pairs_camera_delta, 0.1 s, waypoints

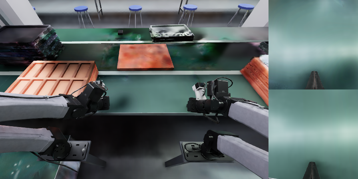R 298 89 601, -14 14 98, 98 16 12, 0. L -157 70 622, 21 0 98, 97 -8 -21, 0. Camera 551, -1 -62 -79

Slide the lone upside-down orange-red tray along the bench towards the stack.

R: position x=+9 y=-83 z=-24 rotation rx=+0.4 ry=+0.0 rz=+0.1 | L: position x=-1 y=-61 z=-29 rotation rx=-4.7 ry=-3.6 rz=+2.7
